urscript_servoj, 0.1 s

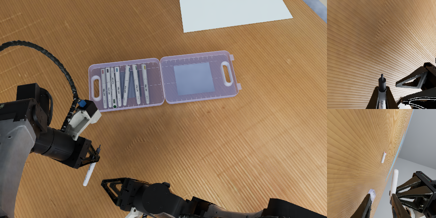R joints 61 96 27 48 0 -103, 203 135 79, 46 81 -36, -2 41 91, 31. L joints 5 96 68 -71 29 35, 266 170 100, -8 -50 -86, -46 -75 47, 11. Camera 76 22 798, 39 -4 -92, -10 -99 0
servoj([1.0691, 1.6804, 0.4692, 0.8463, 0.0085, -1.7933]) # right
rq_move(169) # right
servoj([0.0844, 1.6682, 1.1946, -1.2336, 0.5101, 0.6138]) # left
rq_move(224) # left

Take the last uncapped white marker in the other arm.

servoj([1.0578, 1.6995, 0.5069, 0.8789, -0.0009, -1.7987]) # right
rq_move(167) # right
servoj([0.0829, 1.6542, 1.2009, -1.2356, 0.5277, 0.6077]) # left
rq_move(255) # left
